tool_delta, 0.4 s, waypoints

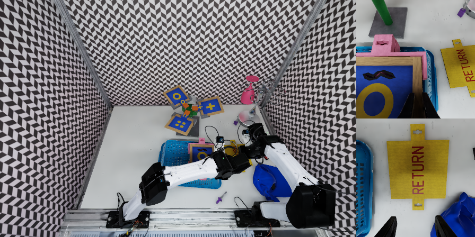R 344 792 384, -2 97 25, 100 0 7, 51. L 173 741 357, 2 71 70, 100 2 -5, 12. Camera 905, -1 78 63, 100 1 0

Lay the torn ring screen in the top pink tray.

R500500500500500500501 L494502502499499499488
